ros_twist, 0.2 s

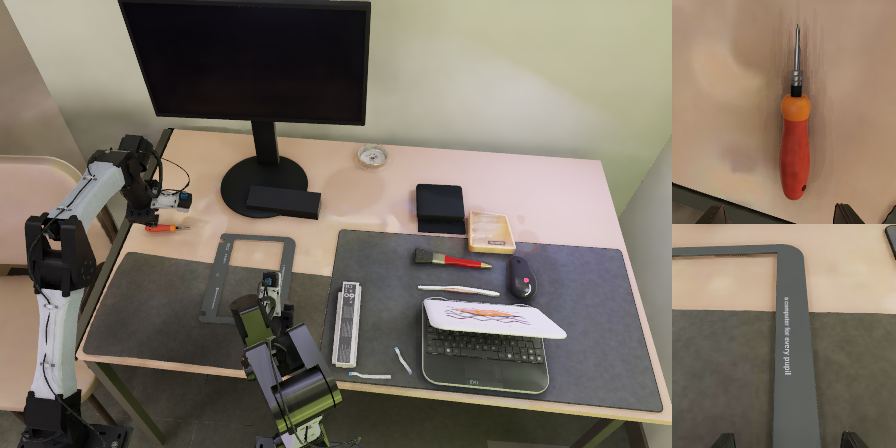R 310 -127 49, 85 1 -52, -1 -100 -2, 52. L 530 207 70, 25 0 -97, -96 -11 -25, 51. Camera -288 -311 1076, 63 5 -77, 7 -100 0

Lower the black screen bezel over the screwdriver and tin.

right_twist: {linear: {x: 0.014, y: -0.001, z: -0.053}, angular: {x: -0.03, y: 0.07, z: 0.01}}
right_gripper: {position: 0.052}
left_twist: {linear: {x: 0.008, y: -0.001, z: -0.048}, angular: {x: 0.00, y: 0.00, z: 0.00}}
left_gripper: {position: 0.052}
